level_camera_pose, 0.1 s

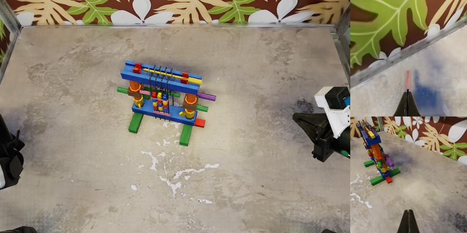R 262 534 281, -60 41 69, 76 0 65, 0. L -491 677 279, -67 59 44, 55 0 83, 2. Camera 720, -1 88 48, 100 1 0
R566634320440541569576500565000 L377669320433559544555500583002

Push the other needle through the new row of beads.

R565634320440541569576500565000 L377666321431556546555499583000
